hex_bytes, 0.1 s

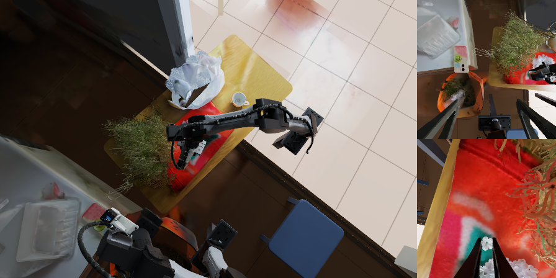R -80 1064 116, -15 93 -34, -92 -1 40, 19. L -218 788 -126, -36 89 29, 64 1 77, 93. Camera 1089, 0 99 16, 100 0 0

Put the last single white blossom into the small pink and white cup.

81B7EF7357D67EE881D02800800800800800800000
